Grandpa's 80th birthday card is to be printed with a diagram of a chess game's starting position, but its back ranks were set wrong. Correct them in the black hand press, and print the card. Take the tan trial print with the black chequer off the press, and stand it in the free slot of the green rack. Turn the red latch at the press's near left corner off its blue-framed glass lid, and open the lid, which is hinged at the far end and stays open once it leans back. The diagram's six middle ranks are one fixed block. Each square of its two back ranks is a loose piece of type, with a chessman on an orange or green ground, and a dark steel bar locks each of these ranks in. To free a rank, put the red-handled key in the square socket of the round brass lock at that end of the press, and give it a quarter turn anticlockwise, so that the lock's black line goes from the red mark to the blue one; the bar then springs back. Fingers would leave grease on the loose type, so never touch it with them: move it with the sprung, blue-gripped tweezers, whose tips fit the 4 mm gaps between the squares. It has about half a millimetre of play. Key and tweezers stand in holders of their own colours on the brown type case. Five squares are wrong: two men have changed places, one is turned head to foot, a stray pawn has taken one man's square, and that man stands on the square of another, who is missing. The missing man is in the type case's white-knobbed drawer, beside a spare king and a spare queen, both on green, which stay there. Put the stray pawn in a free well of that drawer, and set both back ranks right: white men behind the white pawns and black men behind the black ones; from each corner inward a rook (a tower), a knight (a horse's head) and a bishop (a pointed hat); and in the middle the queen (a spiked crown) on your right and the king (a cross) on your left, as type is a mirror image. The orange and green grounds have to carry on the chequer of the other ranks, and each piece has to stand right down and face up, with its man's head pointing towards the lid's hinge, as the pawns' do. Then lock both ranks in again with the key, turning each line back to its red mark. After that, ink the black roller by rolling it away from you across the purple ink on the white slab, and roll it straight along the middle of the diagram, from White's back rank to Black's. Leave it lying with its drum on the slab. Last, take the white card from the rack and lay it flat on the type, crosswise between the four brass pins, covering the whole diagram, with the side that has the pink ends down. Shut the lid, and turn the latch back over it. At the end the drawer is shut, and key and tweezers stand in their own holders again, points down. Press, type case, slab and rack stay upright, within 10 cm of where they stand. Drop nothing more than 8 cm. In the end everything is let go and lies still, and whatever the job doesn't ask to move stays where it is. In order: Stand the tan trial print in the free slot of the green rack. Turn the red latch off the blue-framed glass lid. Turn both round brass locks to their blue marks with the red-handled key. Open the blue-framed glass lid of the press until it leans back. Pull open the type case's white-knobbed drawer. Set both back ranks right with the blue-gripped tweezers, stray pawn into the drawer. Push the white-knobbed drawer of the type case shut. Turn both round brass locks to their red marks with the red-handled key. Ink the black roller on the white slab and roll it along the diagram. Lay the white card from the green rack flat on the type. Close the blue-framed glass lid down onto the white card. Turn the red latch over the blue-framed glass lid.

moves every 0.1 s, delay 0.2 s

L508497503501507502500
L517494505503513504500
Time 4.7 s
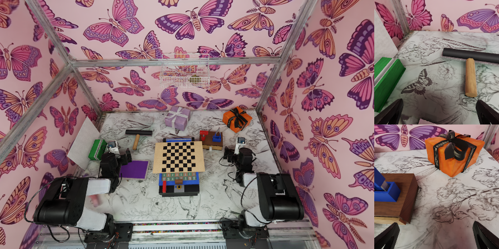C551 R568703372503544590600502496092 L405702368477538590597505523093

L524493507504520507495
L528491508504523510495
L529492508504525512494
L529491508505525513500
L529488508507526513495
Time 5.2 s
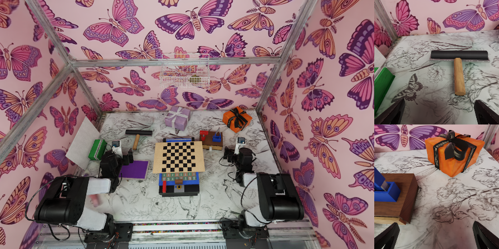C551 R568703372503544590600502496092 L411701369490536593599510506088

L528485509509526513500
L527481508511525513495
L526480507512525513500
L526481504513524513495
L525482503513524513500
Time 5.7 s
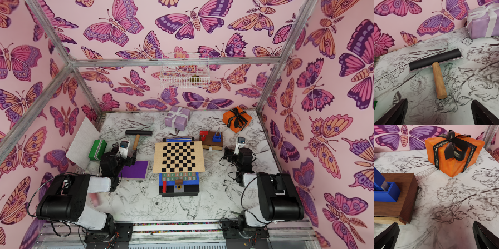C551 R568703372503544590600502496092 L421700371513533593595524478080

L526482502514524513495
L525481502514524513500
L525481500515524513495
L524481498516524513500
L523483496517523513495
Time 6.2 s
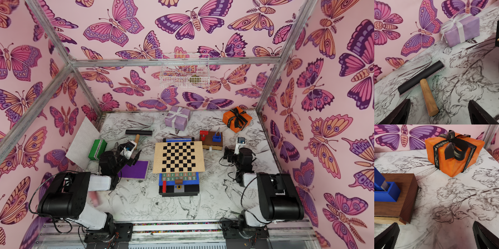C551 R568703372503544589600502496092 L429697371533527591583539459074

L522484494518523513500
L520485493518522512495
L518485493517520510500
L515486494514516508500
L513488495513514507500
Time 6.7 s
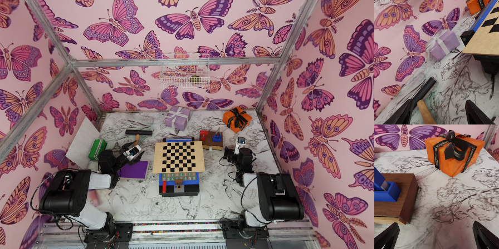C551 R568703372503544589600502496092 L437693369552520583563557447066

L511489496512513507500
L510490496511512506500
L509491497510511506500
L507492497510510506500
L506493499510509506500
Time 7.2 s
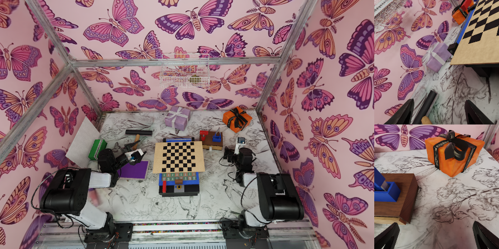C551 R568703372503544589600502496092 L442690367564514575548569446065

L504495500507507505500
L503497500505505503500
L501498500503503502500
hold
hold
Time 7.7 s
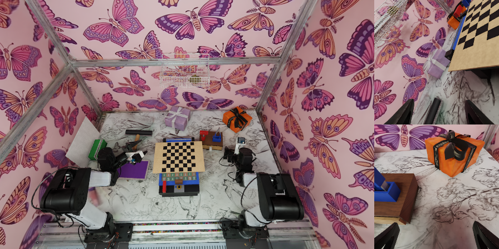C551 R568703372503544589600502496092 L444688366570512571539577449065

hold
hold
hold
hold
L504499496504505501494
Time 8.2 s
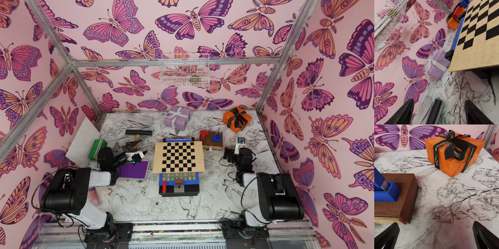C551 R568703372503544589600502496092 L444688366571511570537578450065

L509497491510510502494
L512497487514514504494
L513496485518516506500
L513496484520517507500
L513497484521518507500
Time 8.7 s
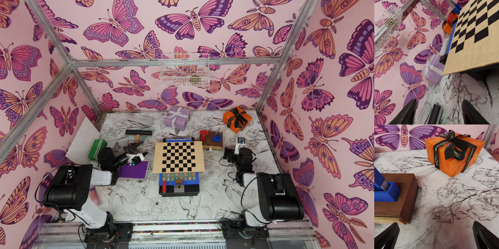C551 R568703372503544589600502496092 L446689365575510565533580450058

L513497483522518507495
L512496483523517507495
L510497480524517506494
L509499479524517506500
L508502479523517505494
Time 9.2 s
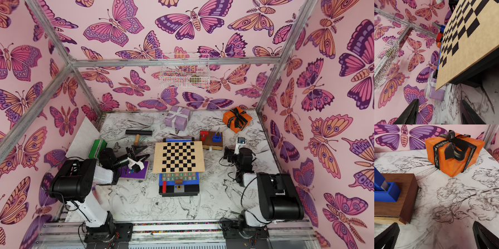C551 R568703372503544589600502496092 L451689359588503547515593465051

L507503478522516505500
L506504480521515505495
L505505481520514504500
L510504487516510503493
L514505492511506503494
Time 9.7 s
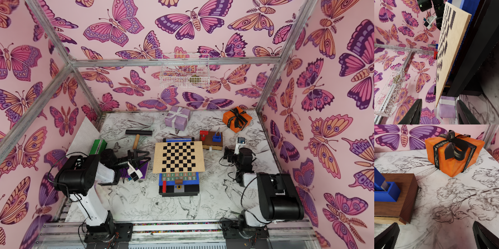C551 R568703372503545589600502496092 L454691352596499529504599488043

L518502496507503502491
L520500498504501501494
L517501501
L511501503
L509502503499497500495
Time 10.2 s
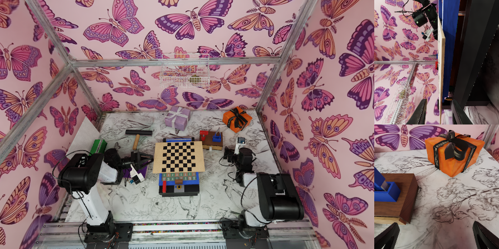C551 R568703372503545589600502496092 L459691349598499520501600501032

L509501502498498500495
L511502501
L511502501
L511502501497499500500
L508502501497499500500
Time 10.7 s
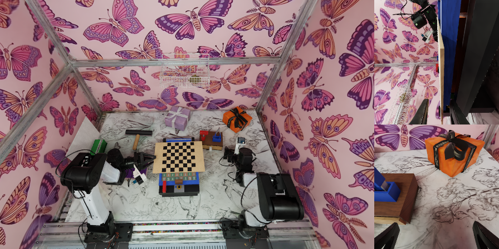C551 R568703372503545589600502496092 L462691349598499520501600503027

L505502502497498500500
L503502502497498500500
L503502502496498500500
L503503501496498500500
L503503501496498500500
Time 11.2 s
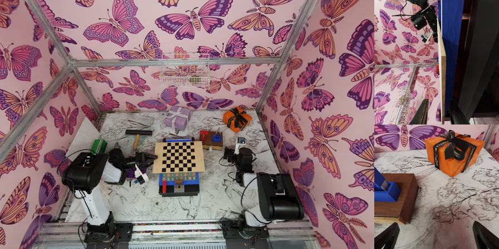C551 R568703372503545589600502496092 L464691349598499519501600504027

L502503500497498500500
L501503500497499500500
L500502500
L500502499
L500502498
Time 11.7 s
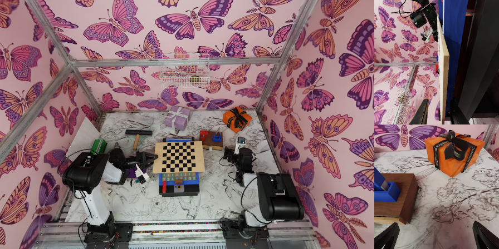C551 R568703372503545589600502496092 L464691350598499521501600502027

L500502498
hold
hold
hold
hold
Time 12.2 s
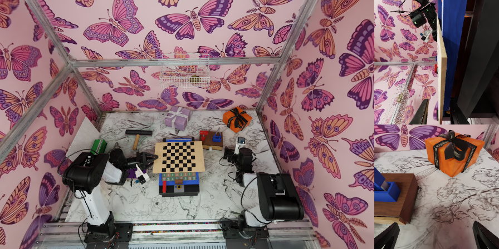C551 R568703372503545589600502496092 L464692350598499521501600500027

L500500500500500500473
L500500500500500500473
L500500500500500500491
hold
hold
hold
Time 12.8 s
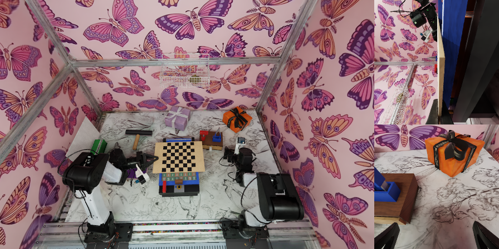C551 R568703372503545589600502496092 L464692350598499521501600500002

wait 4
L499490500498498500499
L498481501496497500499
L489474499491492499499
L480471499488487498499
L473473496483483497499
L468476498480480496499
L467476498480480495499
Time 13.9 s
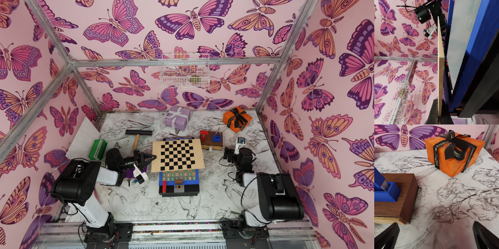C551 R568703372503545589600502496092 L462685348596500528502600493002

L467477497480481494499
L465478497481481492499
L464480497482482491499
L462485497483482488499
L461488498484483487499
